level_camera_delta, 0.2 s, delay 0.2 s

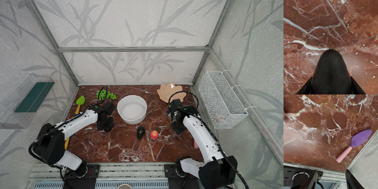R 236 720 328, 22 97 13, 83 -26 50, 47. L -244 805 383, -6 99 15, 97 2 25, 57. Camera 886, 0 76 64, 100 0 0

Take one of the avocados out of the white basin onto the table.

R500500500500500500499 L451487546502512498493
